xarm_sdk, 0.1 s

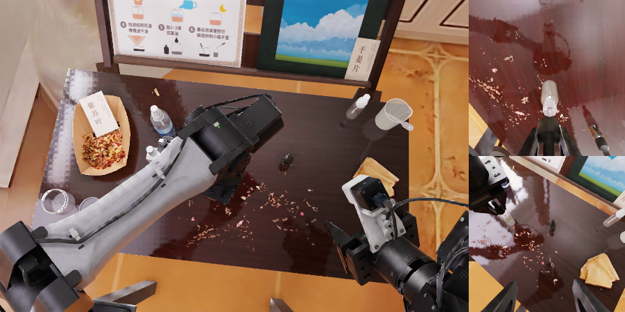R 247 -216 207, 53 44 -72, 62 -78 -2, 59. L 300 -15 97, 0 1 -100, 96 -26 -1, 21. Camera 179 -53 760, 24 3 -97, 14 -99 0
right.set_servo_cartesian([247.4, -216.2, 207.4, -178.8, -43.6, 37.6])
right.set_gripper_position(548)
left.set_servo_cartesian([300.0, -15.5, 96.9, -179.7, -0.2, 74.7])
left.set_gripper_position(198)

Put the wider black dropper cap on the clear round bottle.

right.set_gripper_position(557)
left.set_servo_cartesian([302.3, -14.4, 94.9, -180.1, 0.4, 75.3])
left.set_gripper_position(133)
